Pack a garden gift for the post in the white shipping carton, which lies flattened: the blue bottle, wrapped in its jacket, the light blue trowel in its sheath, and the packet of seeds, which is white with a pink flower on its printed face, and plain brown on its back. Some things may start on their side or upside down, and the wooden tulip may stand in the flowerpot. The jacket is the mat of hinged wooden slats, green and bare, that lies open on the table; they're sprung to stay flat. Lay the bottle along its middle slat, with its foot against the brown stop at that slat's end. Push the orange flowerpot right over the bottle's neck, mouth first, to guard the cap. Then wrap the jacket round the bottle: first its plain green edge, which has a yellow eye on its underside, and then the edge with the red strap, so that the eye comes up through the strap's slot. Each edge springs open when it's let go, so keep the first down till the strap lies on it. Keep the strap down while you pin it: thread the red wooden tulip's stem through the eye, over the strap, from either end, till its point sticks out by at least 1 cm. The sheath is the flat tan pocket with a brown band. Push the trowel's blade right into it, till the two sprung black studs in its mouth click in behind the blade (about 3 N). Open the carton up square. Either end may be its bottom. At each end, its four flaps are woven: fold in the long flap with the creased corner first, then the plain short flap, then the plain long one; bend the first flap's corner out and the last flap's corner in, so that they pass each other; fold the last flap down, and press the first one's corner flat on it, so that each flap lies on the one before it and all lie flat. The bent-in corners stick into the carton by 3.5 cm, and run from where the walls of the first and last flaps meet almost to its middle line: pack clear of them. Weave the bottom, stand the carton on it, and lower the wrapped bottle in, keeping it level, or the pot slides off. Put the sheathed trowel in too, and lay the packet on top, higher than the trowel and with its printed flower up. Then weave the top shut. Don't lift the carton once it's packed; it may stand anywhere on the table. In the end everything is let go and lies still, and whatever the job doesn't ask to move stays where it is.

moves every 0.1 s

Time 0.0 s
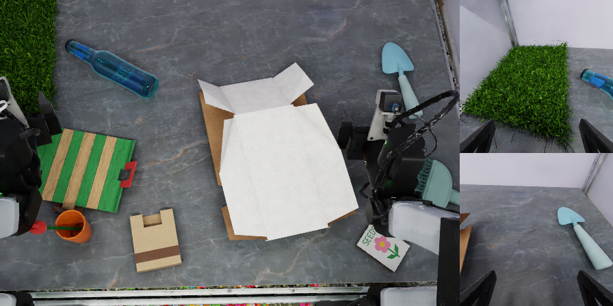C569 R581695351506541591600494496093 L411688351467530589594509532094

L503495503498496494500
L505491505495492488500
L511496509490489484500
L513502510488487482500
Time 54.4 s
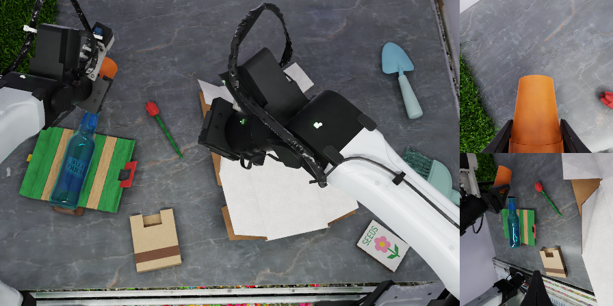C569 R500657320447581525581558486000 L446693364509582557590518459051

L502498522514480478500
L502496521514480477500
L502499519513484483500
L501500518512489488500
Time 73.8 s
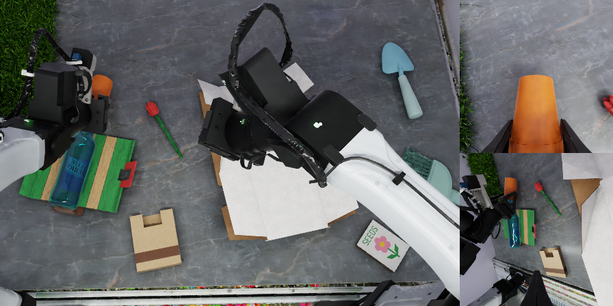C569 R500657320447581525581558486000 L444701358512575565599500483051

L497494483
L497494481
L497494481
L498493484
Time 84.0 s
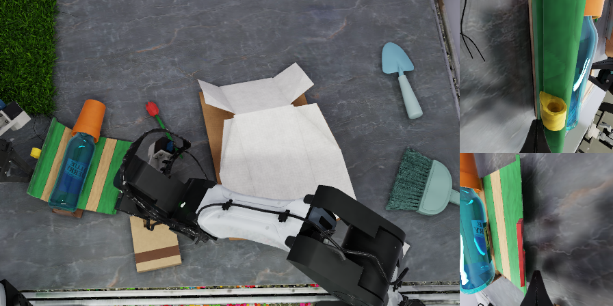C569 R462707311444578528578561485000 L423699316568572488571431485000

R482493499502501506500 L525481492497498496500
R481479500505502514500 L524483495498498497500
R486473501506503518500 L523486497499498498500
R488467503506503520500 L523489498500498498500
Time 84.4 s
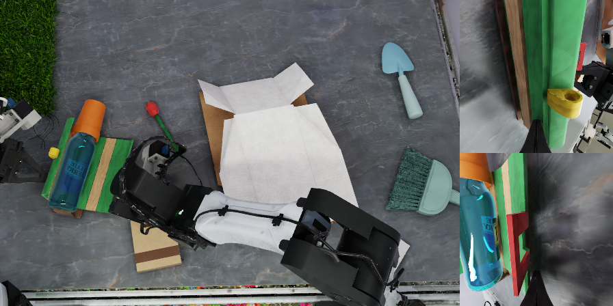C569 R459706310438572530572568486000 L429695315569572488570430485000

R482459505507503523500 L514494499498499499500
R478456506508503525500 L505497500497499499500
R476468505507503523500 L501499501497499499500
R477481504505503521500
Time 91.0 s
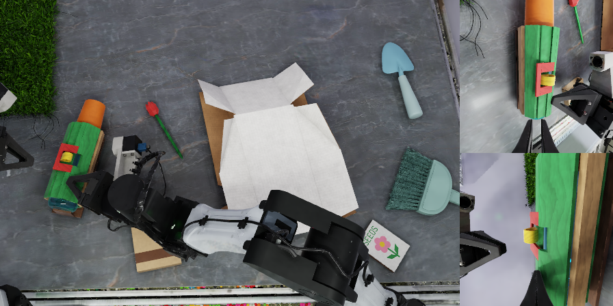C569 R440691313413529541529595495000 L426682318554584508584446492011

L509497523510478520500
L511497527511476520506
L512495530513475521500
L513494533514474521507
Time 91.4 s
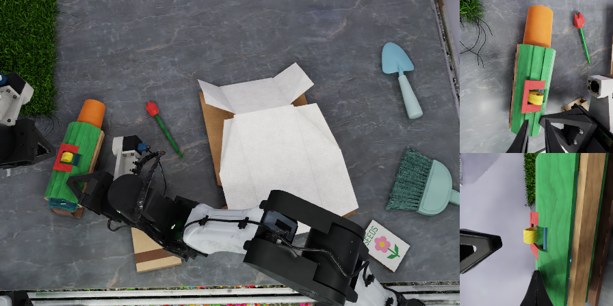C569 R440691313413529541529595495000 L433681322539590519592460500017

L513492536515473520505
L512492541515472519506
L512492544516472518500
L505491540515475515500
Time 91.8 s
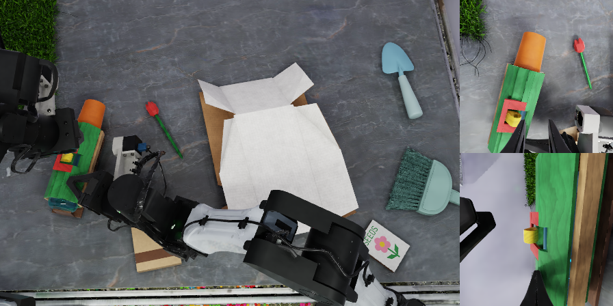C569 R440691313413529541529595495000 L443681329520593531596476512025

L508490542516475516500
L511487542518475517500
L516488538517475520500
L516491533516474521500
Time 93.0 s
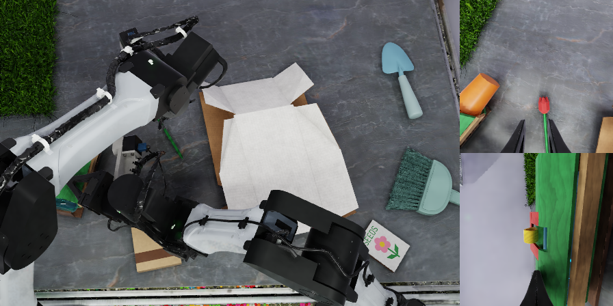C569 R440691313413529541529595495000 L472688355467582547587506549025

L514508523510495503500
L507511515509496503500
L500513509508497503500
L497514507507497503500
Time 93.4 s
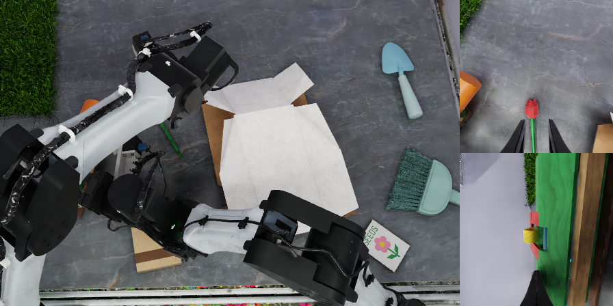C569 R440691313413529541529595495000 L475693358467581548586506550025

L495517504506497504500
L495516505506497504500
L495514504506497504500
L496509505506498503500
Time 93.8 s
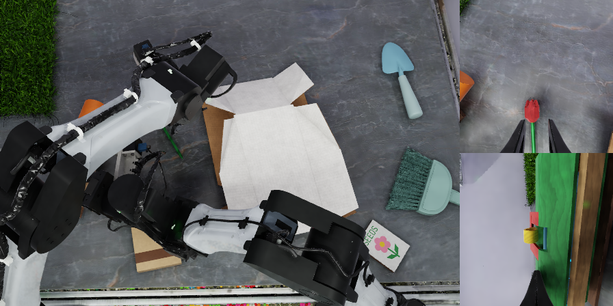C569 R440691313413529541530595495000 L475699357466582547586506551025

L495498507506498503500
L494489508507498503500
L494488508507498503500
L494488508507498503500
L495488508507498503500
L495489508507498503500
L495488508507498503500
L495488508507498503500
L495488508507498503500
L495488508507498503500
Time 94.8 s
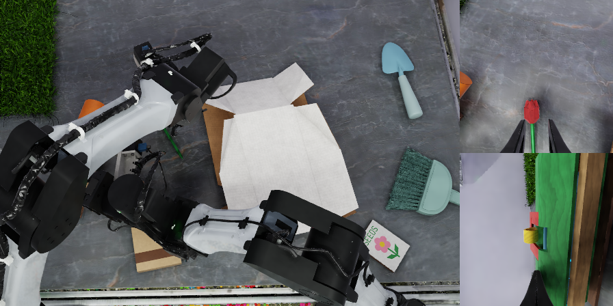C569 R440691313413529541530595495000 L475699357466582547586506551025

L495488509507498502500
L495489508507498502500
L496489507506498502500
L496489507506498502500
L496489507506499502500
L496489507506498502500
L497489507506499502500
L496489507506498502500
L496489507506499502500
L496489507506498502500
L497489506506499502500
L497489506506498502500
L497496502506498502507
L498502497506498502507
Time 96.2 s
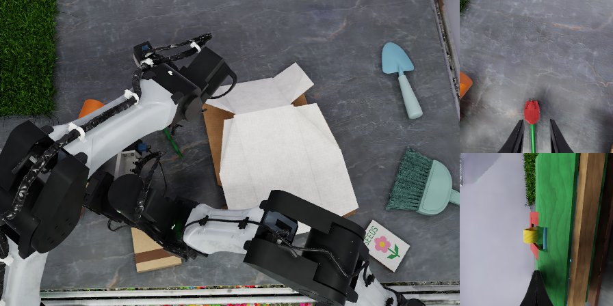C569 R440691313413529541530595495000 L475699357466581547586506551028

L498508493506497503505
L498510490506497503500
L500504494507497502500
L499503498507497501500
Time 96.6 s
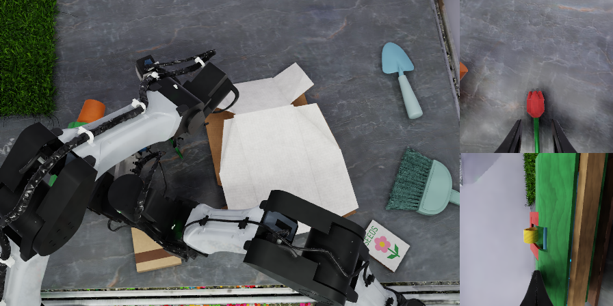C569 R440691313413529541530595495000 L475705353465581546586508551033

L498502500507497501500
L497503500506498502500
L497502499506498502500
L497502501506498502500
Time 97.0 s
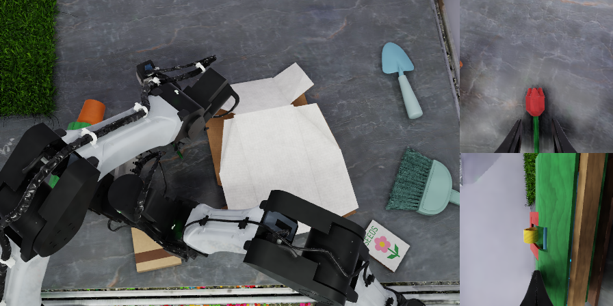C569 R440691313413529541530595495000 L475707352465581547585506552033

L497503502506498502500
L496504503506498503500
L496505502505498503500
L496504502505499503500
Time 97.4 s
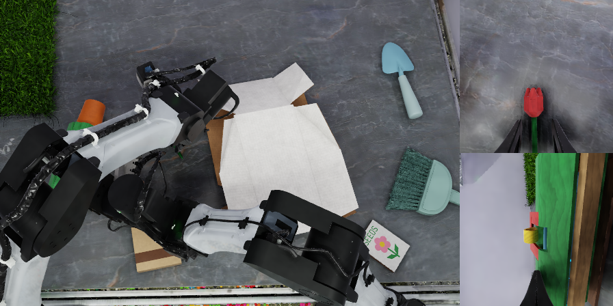C569 R440691313413529541530595495000 L476708353466581548585505552033

L495504501504499504500
L495503501504499504500
L495502501504499504500
L495502501504499504500
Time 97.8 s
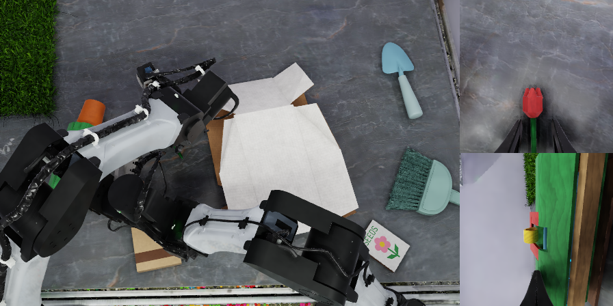C569 R440691313413529541530595495000 L476708353466581548585504552033

L495502501503499504500
L495502500503499504500
L495501501503499504500
L495501501503499504500
L495502501503499504500
L495502501503499504500
L495502500503499504500
L495502501503499504500
L495502501503499504500
L495501501503499504500
L495501501503499504500
L495501501503499504500
L495501500503499504500
L495501501503499504500
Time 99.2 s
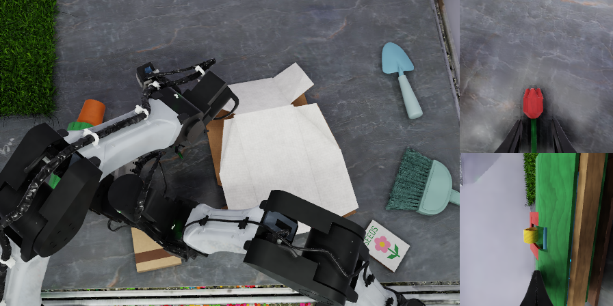C569 R440691313413529541530595495000 L476708353466580549585504553033

L495502500503499504500
L496502500503499504500
L496502500503499503500
L496503500502499503500
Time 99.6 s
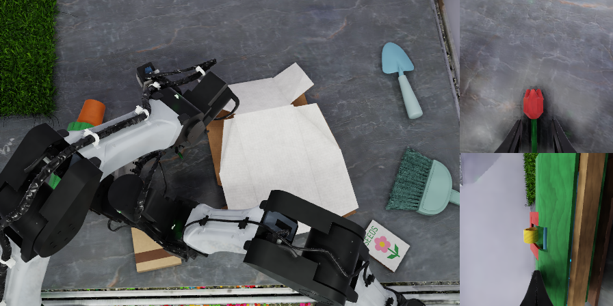C569 R440691313413529541530595495000 L475708353465580549585504553033

L496503500502499503500
L496502500502499503500
L496502500502499503500
L496502500502499503500
L496503500502499503500
L496503500502499503500
L497503499502499503500
L497502499
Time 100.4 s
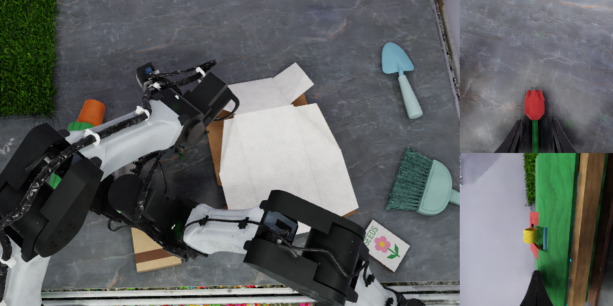C569 R440691313413529541529595495000 L475708353464579550585505553033

L497502500
L497502500
L497502500501499501492
L497503500501499501492
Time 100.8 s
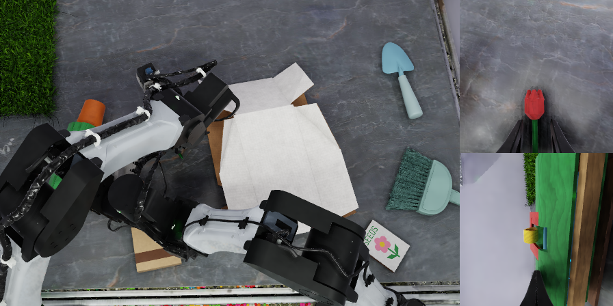C569 R440691313413529541529595495000 L475708353464579550585505553028

L497502500501499501484
L497503500501499501484
L497503500501499501487
L497502499501499501491
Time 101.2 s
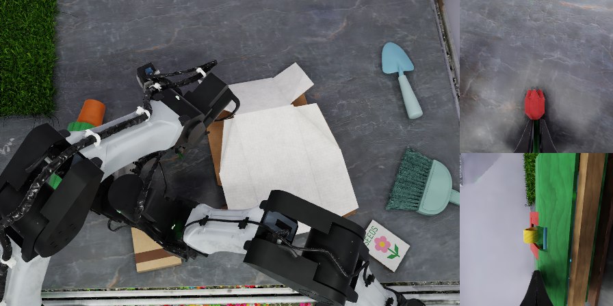C569 R440691313413529541529595495000 L475708353464579550585505553006

L497502499501499502493
L497503499
L497502499
L497502500
L497502500
L497502500
L497502500
L497502500
L498502500
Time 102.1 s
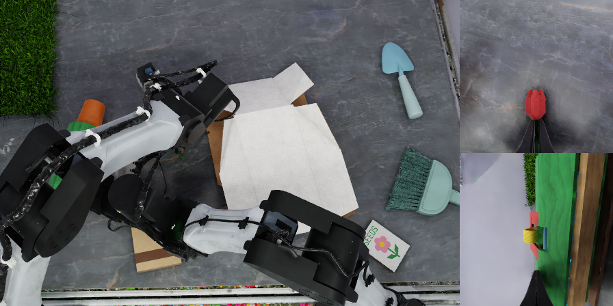C569 R440691313413529541529595495000 L475708353464579550585505553005

L498503499
L498503499
L498503499
L498504499
L498503499
L498503499
L498504499
L498504499
L498485503500500499496
L497467507
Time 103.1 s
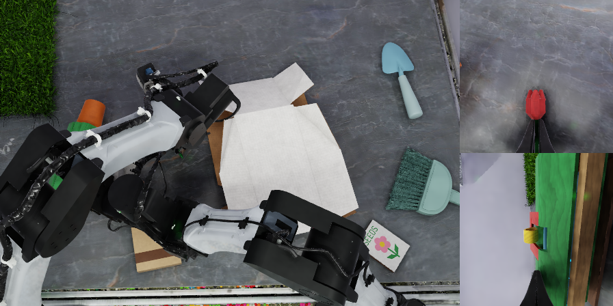C569 R440691313413529541529595495000 L475707353463578551584505553005

L498469511499500499496
L501472513497501499496
L498473516497501499496
L495475517496501500496
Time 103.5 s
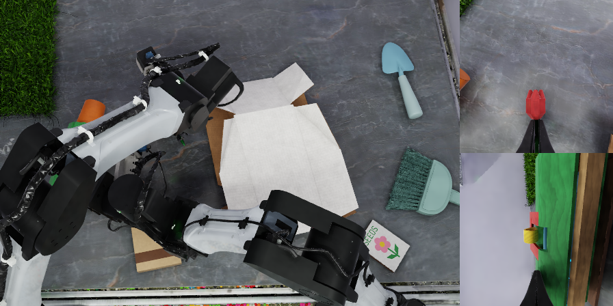C569 R440691313413529541529595495000 L476699358463578551584504554005

L495463512496502498496
L495449506497504495496
L488455499492509491496
L481462494487513488496
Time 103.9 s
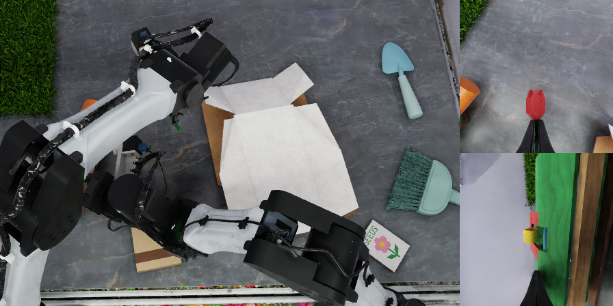C569 R440691313413529541529595495000 L474692361466581548585505552005

L475459500490517483496
L474458506494520480496
L474461505497524479496
L477461506501527478496
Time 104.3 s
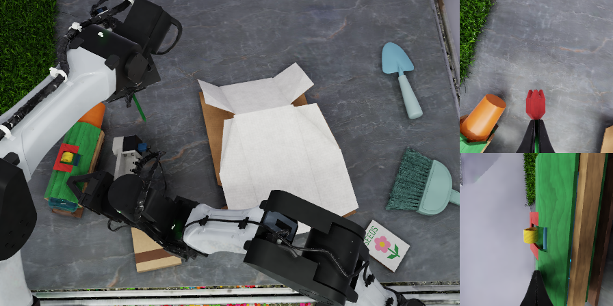C569 R440691313413529541529595495000 L462685362480588542590499544005

L491468504503523483496
L492468504507524484496
L490469504510526484496
L485471502513528483496
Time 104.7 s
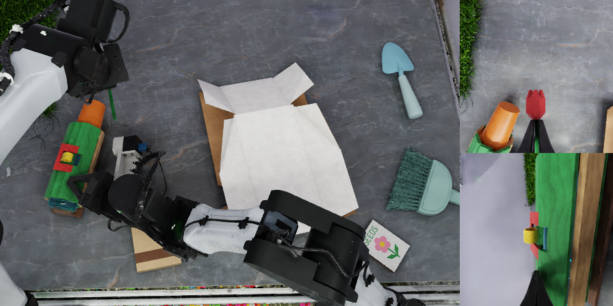C569 R440691313413529541529595495000 L452682361502591541595486526005

L479467505517528483496
L487468506522529484496
L496471505525531486496
L505476504527531488496
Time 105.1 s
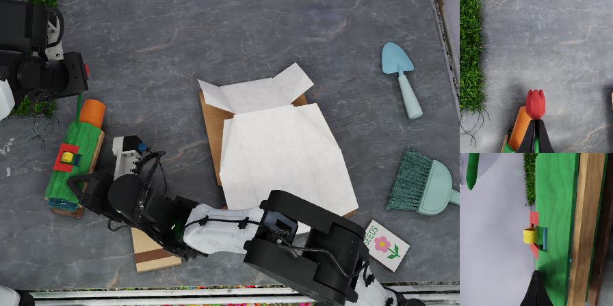C569 R440691313413529541529595495000 L441683359520586547596473507005

L509478505529530489496
L513481509525523491496
L514481513521516493496
L514479515517511495496
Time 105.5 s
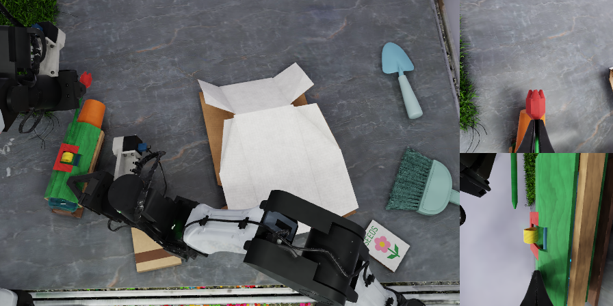C569 R440691313413529541529595495000 L442687357533580551594468490005

L511481514514508496496
L509485511511507496496
L509489509509506496496
L509491508508506496496
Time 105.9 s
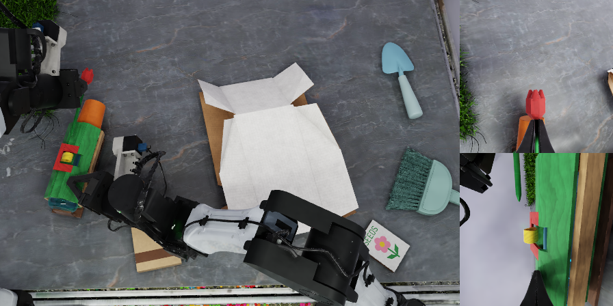C569 R440691313413529541529595495000 L442687359533577554594468487005

L509494507507506496496
L508492507507505496496
L509488507507505496496
L510483507507505496496
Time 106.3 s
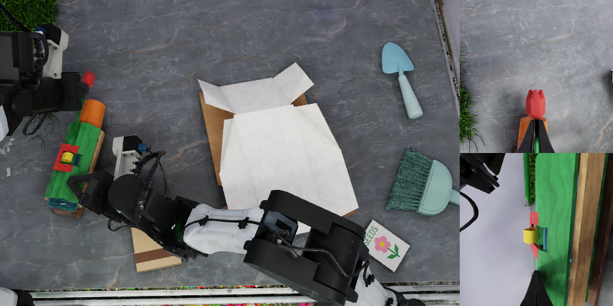C569 R440691313413529541529595495000 L442690359533578553594468488005

L509482508507505496496
L509482507507505496496
L509482507507505496496
L509482507507505496496
L509482507507505496496
L509483507507505496496
L508483507507504497496
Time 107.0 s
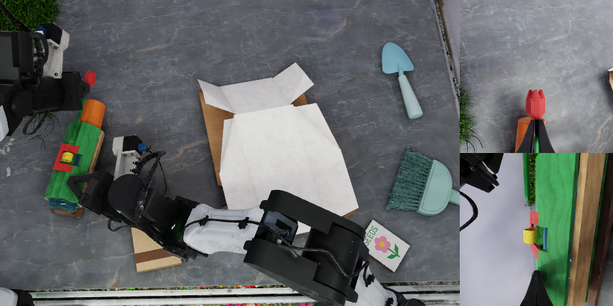C569 R440691313413529541529595495000 L443689359535577553593467486005

L506484507507504498496
L505486506506503498496
L505486505505503498496
L505486505505503499496
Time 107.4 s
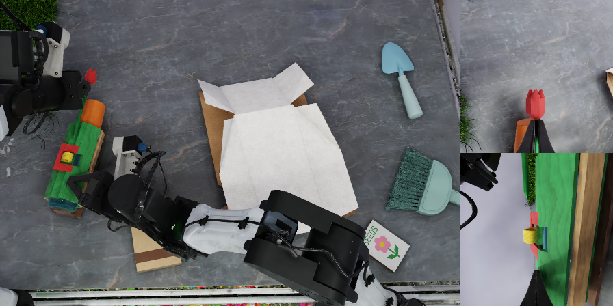C569 R440691313413529541529595495000 L443689359536576554593466485005

L504487505505503499496
L504487505505503499496
L504487505505503499496
L504487505505502499496
L504487505505502499496
L504487505505502499496
L504487504504502499496
L503488504504502499496
L503488504504502499496
L503488504504502499496
L503488504504502499496
L503488504504502499496
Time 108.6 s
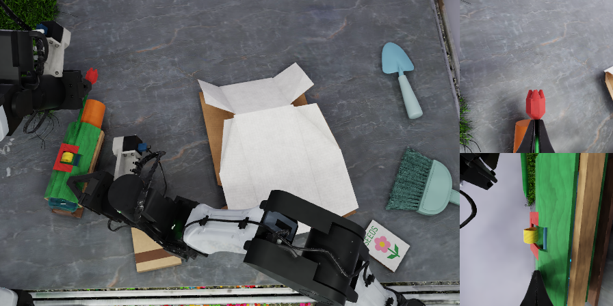C569 R440691313413529541529595495000 L444688360537575554593466484005

L502489504504501499496
L502490503503501499496
L501492502
L500493502
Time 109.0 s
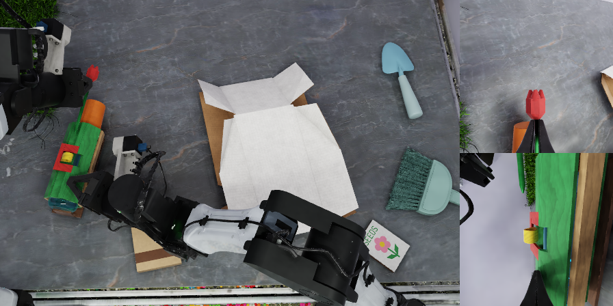C569 R440691313413529541529595495000 L444687360538574555592466482005

L500494501
L500495501
L500495500
L499495501
L499495500
L500495501
L499495501
L499495500
L499495500
L499496500
L499496500
L498499496
L497501492499499500496
L496504489
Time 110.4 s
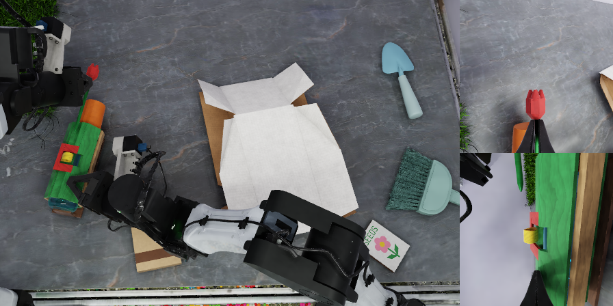C569 R440691313413529541529595495000 L444686360539574556592466481005

L496506485497499500496
L496508486496500500496
L496507486497500500496
L496507484
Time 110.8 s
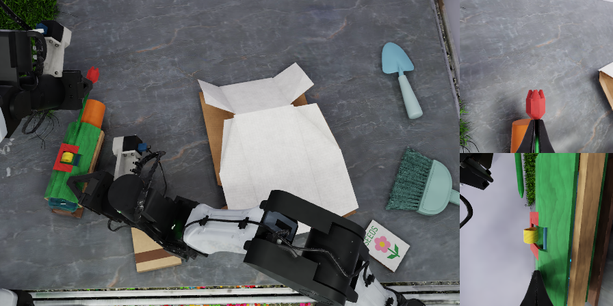C569 R440691313413529541529595495000 L445687359539574555592466481005

L496507484497499500496
L495506485
L495506485
L495507487
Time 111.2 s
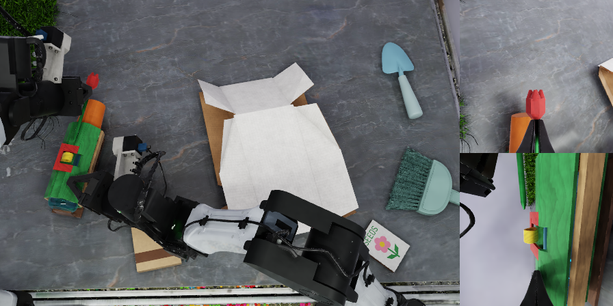C569 R440691313413529541529595495000 L445688356539574554592465481005

L495506489
L495505492
L495504493
L495504493
L495504493
L495504493
L495504493
L495504493
L495504493
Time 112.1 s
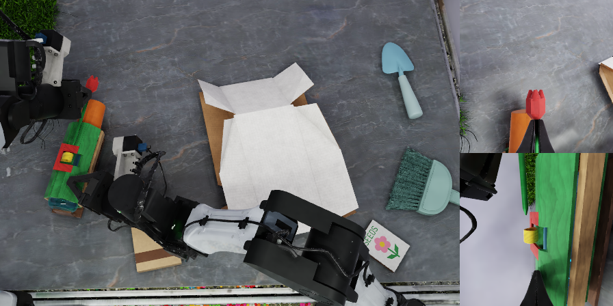C569 R440691313413529541529595495000 L444688355539575554592465481005

L496503495
L497502497
L499502498
L499502498
L499502498
L500502498
L500501499
L500501499
L500501499
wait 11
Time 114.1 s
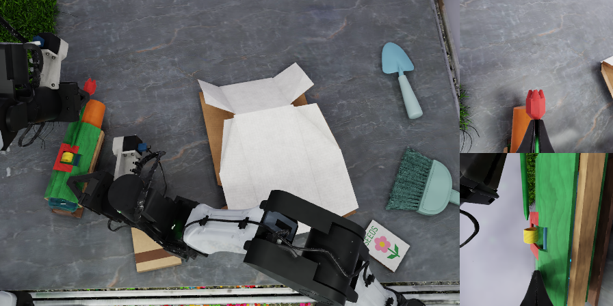C569 R440691313413529541529595495000 L443689354539575553592465483005

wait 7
L499501499
L498501498
L498501498
L497501497
L498500498
L499500498
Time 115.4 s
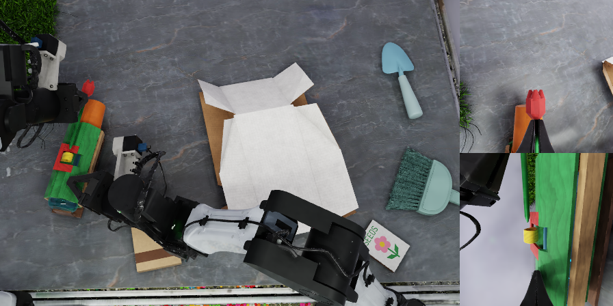C569 R440691313413529541529595495000 L443689353538575553592465483005

hold
hold
L500501498
L500502497
L500502498
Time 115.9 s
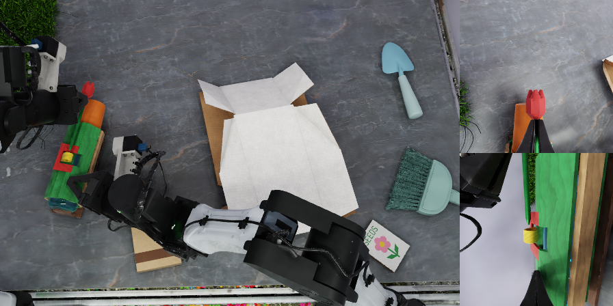C569 R440691313413529541529595495000 L442689352538576553592465483005

L500502498
hold
hold
L500498503
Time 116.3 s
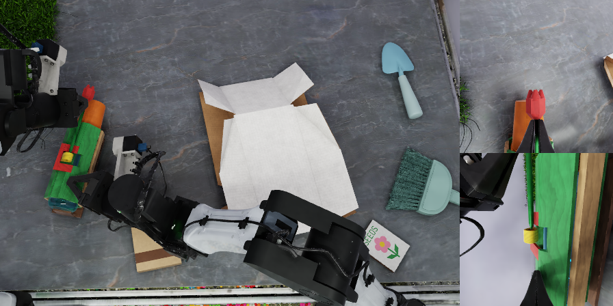C569 R440691313413529541529595495000 L443690351538576552592465483005

L500498503
L500498503
L500498503
L500498503
L500498503
L500498503
L499499502
hold
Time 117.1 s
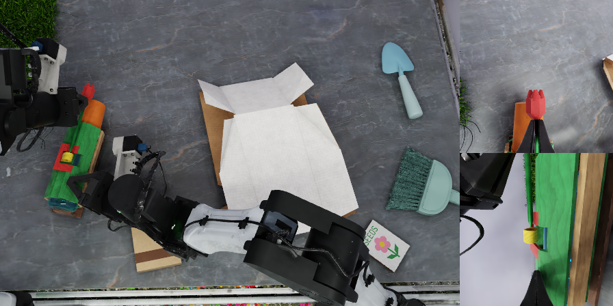C569 R440691313413529541529595495000 L443690352539575553592465483005

hold
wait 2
L500500497
L499500494
L498499491501500500496
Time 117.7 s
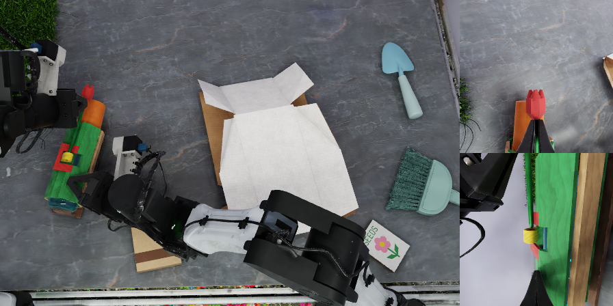C569 R440691313413529541529595495000 L442690351539575553592465483005

L498499489
L498499488
L498500487
L498500491
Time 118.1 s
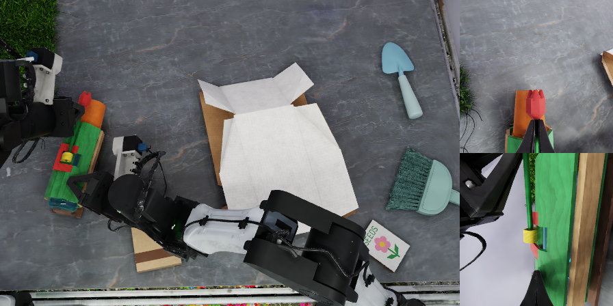C569 R440691313413529541529595495000 L441690347539575554592465482005

L498500491
L498501491
L498501490
L499501490
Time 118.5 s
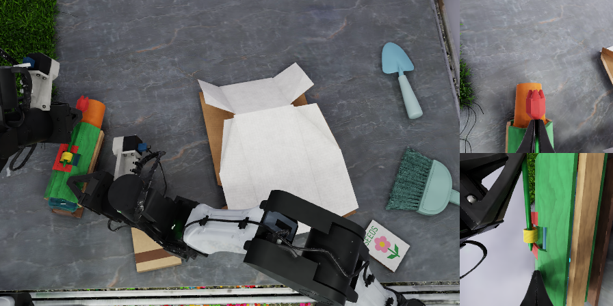C569 R440691313413529541529595495000 L441689344539574555592465482005

L499501490
L498502489
L498502491
L499502493
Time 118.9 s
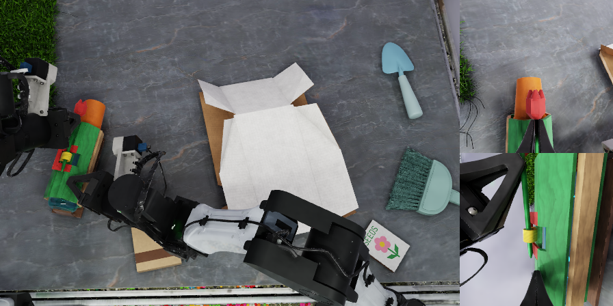C569 R440691313413529541529595495000 L440689342538574556592466482005

L500503495
L500503496
L500503496
L500503496
L500503496
L500503496
L500503496
L500503497
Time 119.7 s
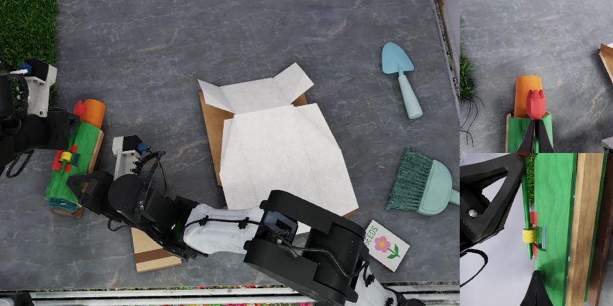C569 R440691313413529541529595495000 L440689342539574555592466482005

L500503497
L500502498
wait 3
R499490501
R499479501
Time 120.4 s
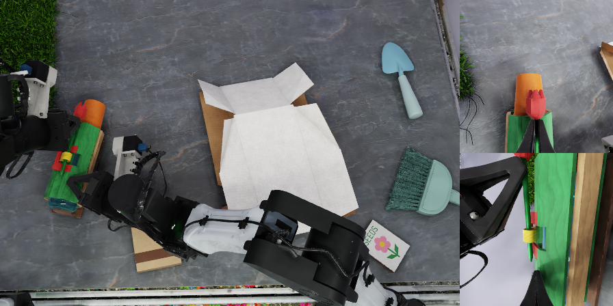C569 R440691313414529541530595495000 L440689341539575554592465482005

R499482501
R500485500
R498485500501500503500
R498485501501500504500
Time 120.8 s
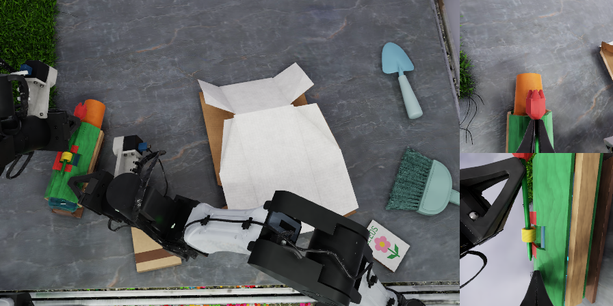C569 R440691313414532540532595494000 L440689341539575554592465482005

R506480497500500501500 L500500500500500500514
R515474492500500499500 L500500500500500500510
R524465488 L500500500500500500521
R528455486 L500500500500500500512
